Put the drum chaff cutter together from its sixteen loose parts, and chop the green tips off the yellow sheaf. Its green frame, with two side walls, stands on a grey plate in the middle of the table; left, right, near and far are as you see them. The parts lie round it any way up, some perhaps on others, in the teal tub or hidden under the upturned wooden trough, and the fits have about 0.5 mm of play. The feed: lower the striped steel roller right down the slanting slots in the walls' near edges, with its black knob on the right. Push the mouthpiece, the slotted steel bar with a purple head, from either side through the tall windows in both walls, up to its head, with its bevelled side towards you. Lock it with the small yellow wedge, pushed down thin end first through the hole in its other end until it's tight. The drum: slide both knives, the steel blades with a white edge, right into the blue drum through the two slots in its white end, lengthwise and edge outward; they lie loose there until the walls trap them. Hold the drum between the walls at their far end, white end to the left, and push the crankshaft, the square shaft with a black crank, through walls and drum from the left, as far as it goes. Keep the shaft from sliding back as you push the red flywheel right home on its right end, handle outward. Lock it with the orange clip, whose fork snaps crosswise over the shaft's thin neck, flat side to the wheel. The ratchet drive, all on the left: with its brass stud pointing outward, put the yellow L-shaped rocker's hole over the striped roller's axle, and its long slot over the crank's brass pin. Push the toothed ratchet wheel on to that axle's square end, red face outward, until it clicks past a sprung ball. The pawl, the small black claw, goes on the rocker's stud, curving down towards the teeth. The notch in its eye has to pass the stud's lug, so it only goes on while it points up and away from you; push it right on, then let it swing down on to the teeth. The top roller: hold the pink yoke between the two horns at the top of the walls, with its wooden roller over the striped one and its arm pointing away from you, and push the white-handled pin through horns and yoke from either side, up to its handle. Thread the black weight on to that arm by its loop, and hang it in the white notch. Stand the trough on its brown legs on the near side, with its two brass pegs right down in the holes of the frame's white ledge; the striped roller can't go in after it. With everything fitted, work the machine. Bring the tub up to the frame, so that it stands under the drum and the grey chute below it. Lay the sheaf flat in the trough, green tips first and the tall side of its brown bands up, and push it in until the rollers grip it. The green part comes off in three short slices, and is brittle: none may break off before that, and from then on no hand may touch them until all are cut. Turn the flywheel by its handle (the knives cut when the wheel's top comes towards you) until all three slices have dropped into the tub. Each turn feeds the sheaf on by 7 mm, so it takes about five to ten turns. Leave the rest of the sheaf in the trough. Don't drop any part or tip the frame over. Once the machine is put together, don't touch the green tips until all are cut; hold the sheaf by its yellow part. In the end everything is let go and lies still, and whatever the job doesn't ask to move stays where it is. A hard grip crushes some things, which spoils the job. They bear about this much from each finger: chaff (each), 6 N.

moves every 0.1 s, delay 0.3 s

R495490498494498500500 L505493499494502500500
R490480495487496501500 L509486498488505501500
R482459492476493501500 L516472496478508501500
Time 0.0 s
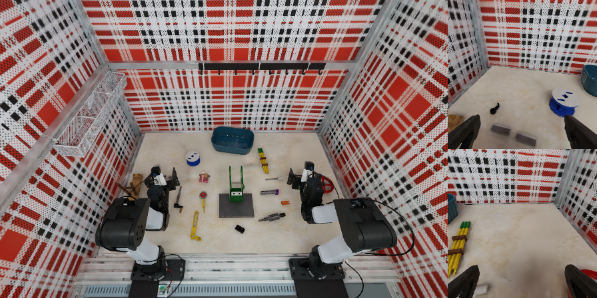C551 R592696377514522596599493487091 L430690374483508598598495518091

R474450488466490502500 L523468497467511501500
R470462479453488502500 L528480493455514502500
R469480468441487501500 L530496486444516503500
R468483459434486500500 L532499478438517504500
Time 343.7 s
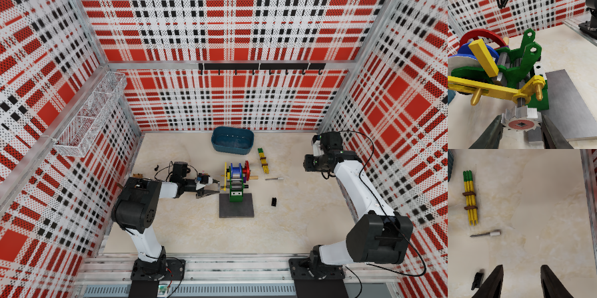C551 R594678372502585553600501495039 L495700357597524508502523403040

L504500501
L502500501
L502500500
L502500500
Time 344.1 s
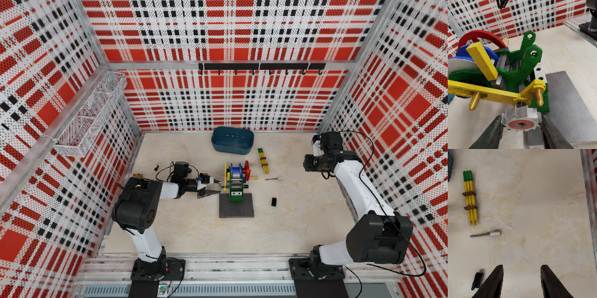C551 R594678372502585553600501495039 L496699357597524508502523403040

L502500500
L502500500
hold
hold
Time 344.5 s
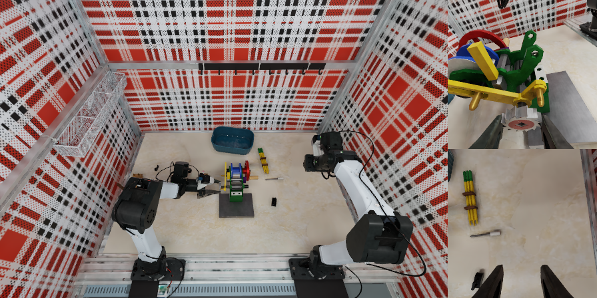C551 R594678372502585553600501495039 L496699357597524508502523403040

hold
hold
hold
L503500501
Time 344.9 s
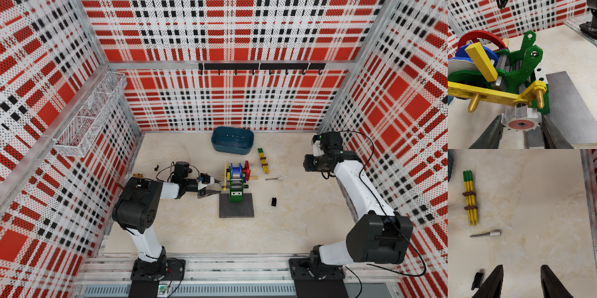C551 R594678372502585553600501495039 L497700357597524508502524403040

L506499501
L506499501
L507500501
L507500501
L506499501
L505499500
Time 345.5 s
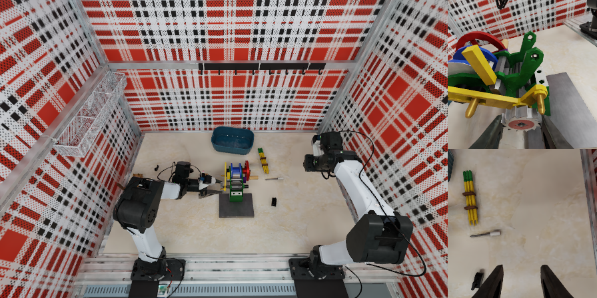C551 R594678372502585553600501495039 L498699357597524508502524403040

L504498499500501499490
L504498498
L504497497501502499490
L505496497502503499490
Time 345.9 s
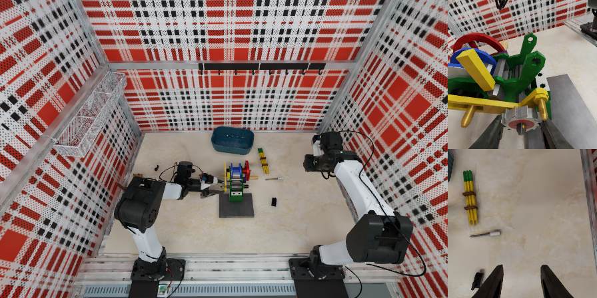C551 R594678372502585553600501495039 L500700357597524508502523403040

L506496496502503499490
L506496496502503499490
L506496496502503499490
L506496496502503499490
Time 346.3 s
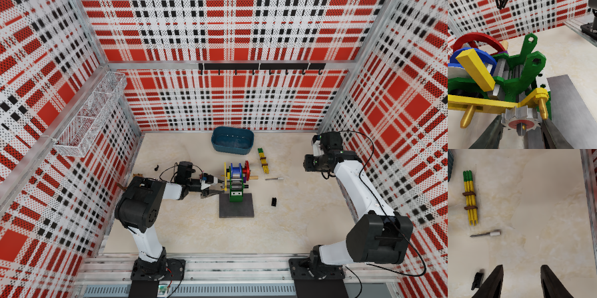C551 R594678372502585553600501495039 L500700357597524508502523403040

L506496496502503499490
L506496496502503499490
L506496496502503499490
L506496496502503499490
L506496496502503499490
L502498498501502499490
L499500501500500500490
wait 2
L500500500500500500514
L500500500500500500510
L499500500500500500507
L498500501
L498500501
L498500501
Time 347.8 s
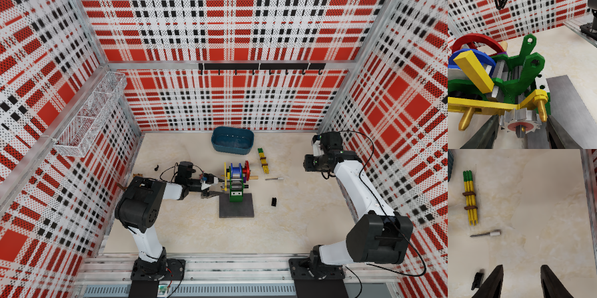C551 R594678372502585553600501495039 L500699356597524507502524403050

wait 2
L491498500
L482496500
L463495505498497504500
L450491510496495508500
L436492520492490517500
L428499524485486525500
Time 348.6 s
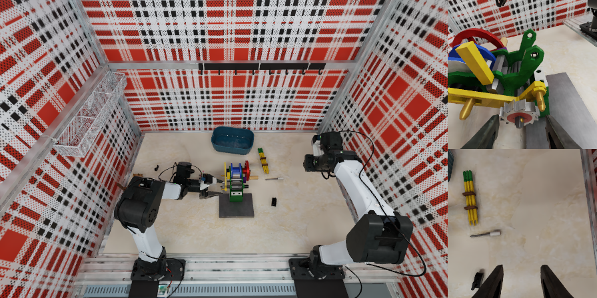C551 R594678372502585553600501495039 L496701357596526509503521402050

L422510523479483532500
L420519519474482536500
L418527517470481537500
L417529516468480537500
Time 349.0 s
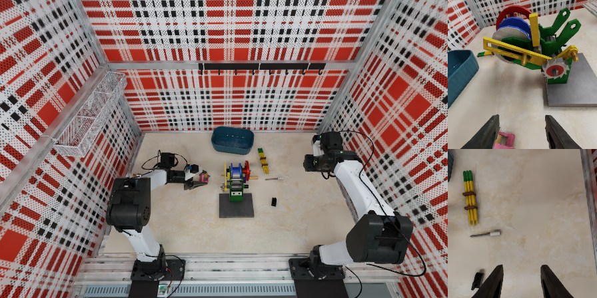C551 R594678372502585553600501495039 L474696371587543523516519403050

L415526516468479537500
L413523517469477537500
L412521516469476537500
L411520515469475537500
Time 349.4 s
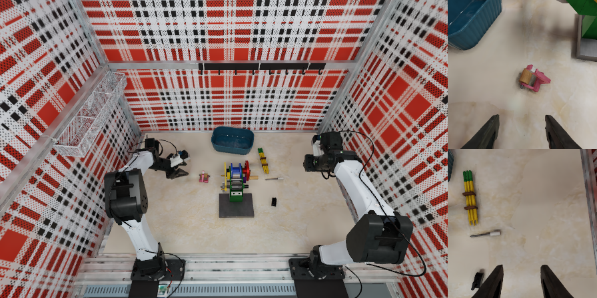C551 R594678372502585553600501495039 L449701384561575527532507406050

L411520514469474537500
L411519511469474537500
L436523496475480527500
L462527480480486517500
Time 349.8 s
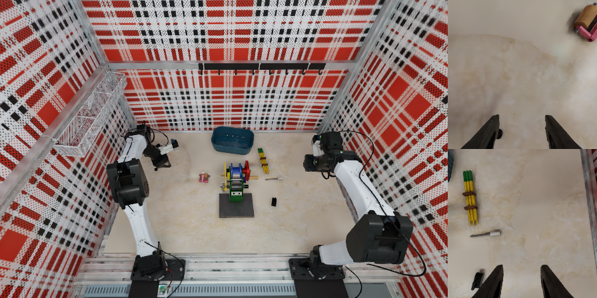C551 R594678372502585553600501495039 L423705399526595519551504414050

L485521465482492508500
L492508477489495505500
L494497488495497504500
L495495491496497503500
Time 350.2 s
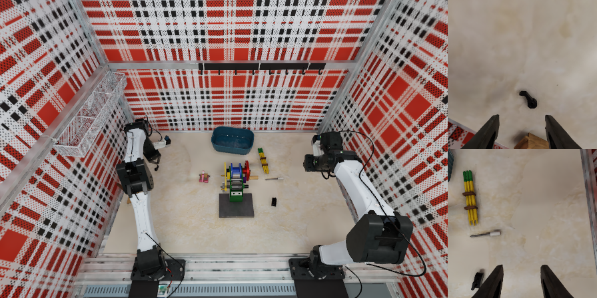C551 R594678372502585553600501495039 L408714401503600504563501422050

L496495491497498502500
L496495492497498502500
L497496494498498502500
L498496495
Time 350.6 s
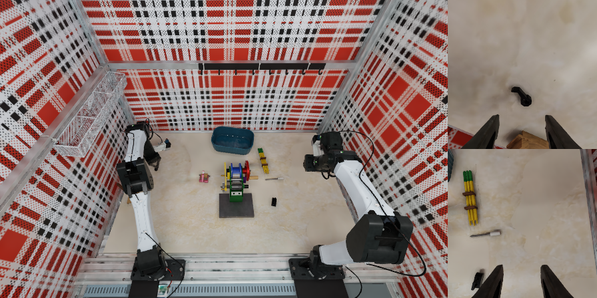C551 R594678372502585553600501495039 L408714399501600502564501423050

L498496497
L499496498
L500496499
L500496499
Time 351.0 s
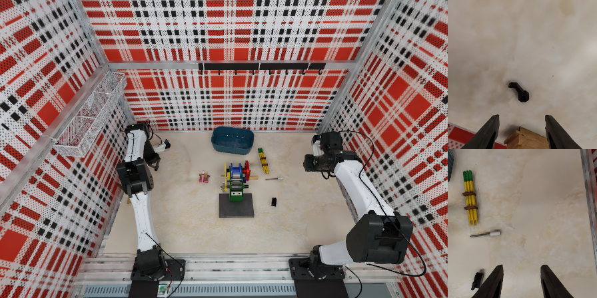C551 R594678372502585553600501495039 L407714398500600500565500424050

L500495501
L500496501
L500498502
L500500501
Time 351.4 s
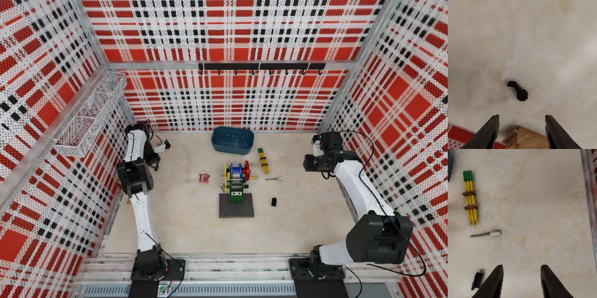C551 R594678372502585553600501495039 L407714398500600499565500424050

hold
L501509501
L502516502
L503518503
L502517506
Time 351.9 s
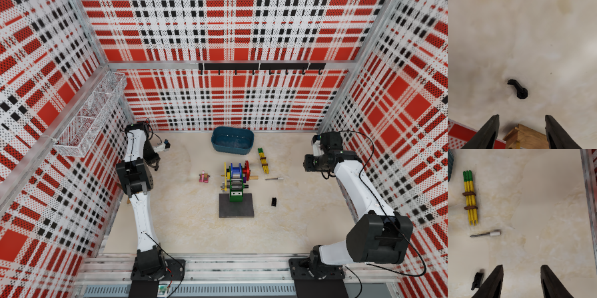C551 R594678372502585553600501495039 L407714397500600499565499424050

L503514507
L503513507
L503511507503501500500
L503507507503501500500
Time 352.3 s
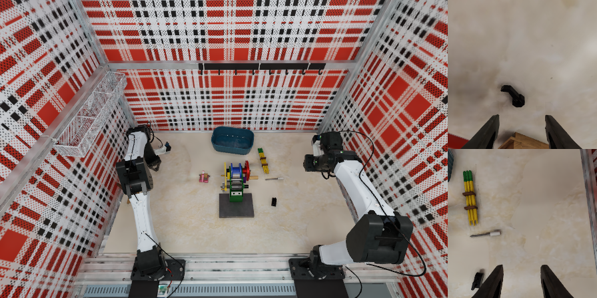C551 R594678372502585553600501495039 L407719396500600498566498425050

L504506507
L504507506
L504509505
L504508504
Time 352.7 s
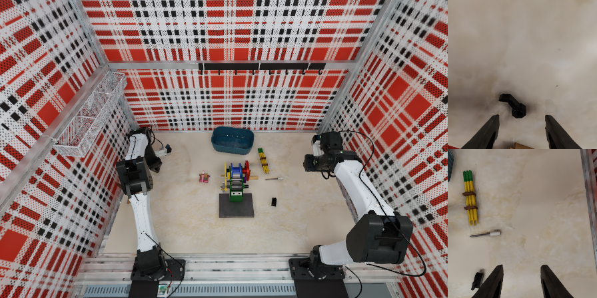C551 R594678372502585553600501495039 L407722397500600498566499425050

L504504505
L504502505
L504502504
L504502504
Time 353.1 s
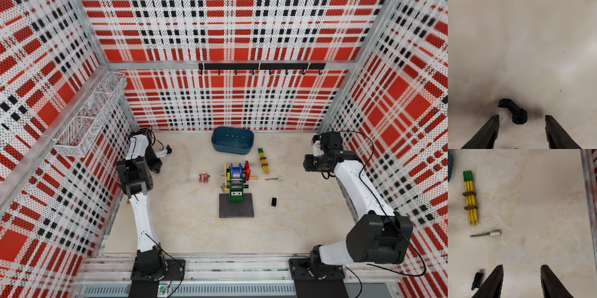C551 R594678372502585553600501495039 L407723397500600499566499425050

L504502503
L503502503
L503502502
L503501501
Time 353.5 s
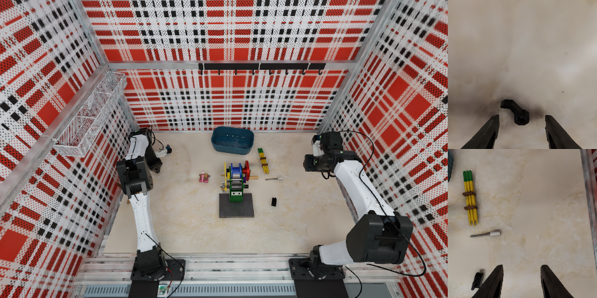C551 R594678372502585553600501495039 L407723398499600500566500425050

L503501501
L503501500
L502501500
L501501500
hold
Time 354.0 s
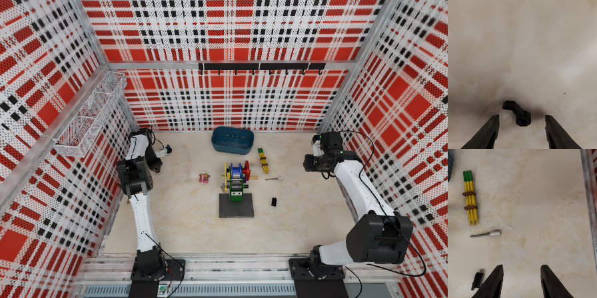C551 R594678372502585553600501495039 L407723398500600500566501425050

L500503500
L500505500
L500504500
L500504499
L500504499
L500504499
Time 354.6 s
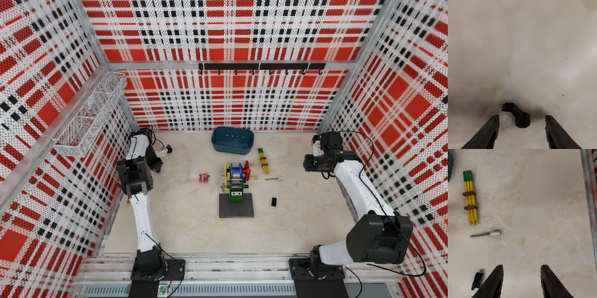C551 R594678372502585553600501495039 L408724398500600501565501424050

L500502500
L500502500
L500502499
L500502499
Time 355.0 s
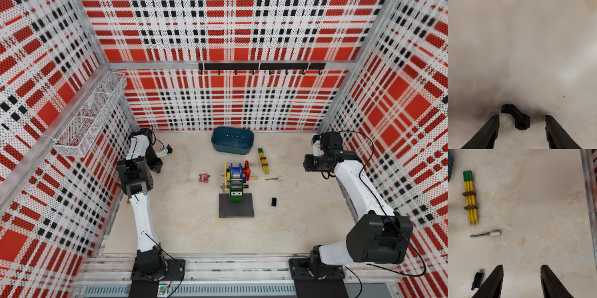C551 R594678372502585553600501495039 L408724398500600501565501424050

L500502499
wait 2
L500501500499501500460
L500501500499501500460
L500501500499501500474
L500501500499501500491
L500501500499501500491
L500502500499500500491
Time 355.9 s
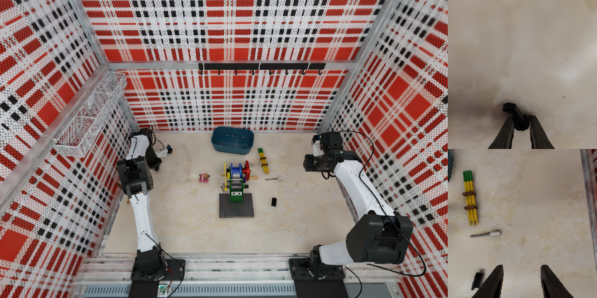C551 R594678372502585553600501495039 L408724398500600501565500424016

L500503499
L500504498
L500503498
hold
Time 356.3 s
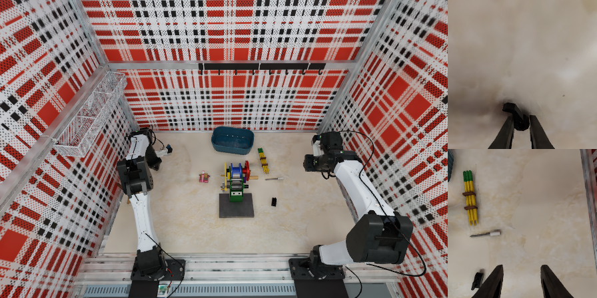C551 R594678372502585553600501495039 L408724398500600500565500424016

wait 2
L500492500
L500483499
L507471495504502497490
L514462490508504493490
